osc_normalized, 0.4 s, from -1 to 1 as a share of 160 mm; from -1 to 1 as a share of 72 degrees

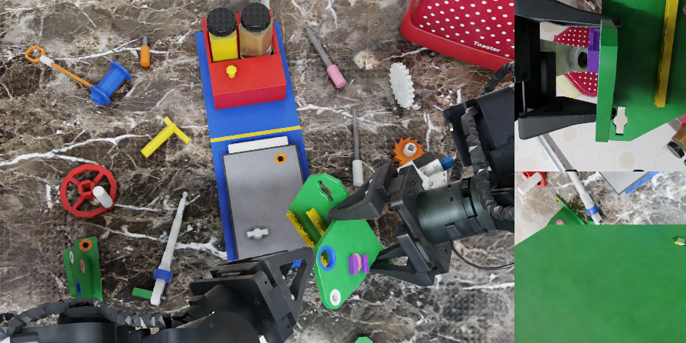R 167 -109 210, -7 76 -64, -61 -54 -58, 74. L 128 -33 267, 62 -64 -46, 10 64 -76, 30. Camera 1 -2 853, 36 1 -93, 0 -100 -1

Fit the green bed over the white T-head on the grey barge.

[-0.001, 0.000, 0.000, 0.000, 0.000, 0.000, 0.31, -0.006, 0.001, -0.003, 0.002, 0.002, 0.001, 0.34]
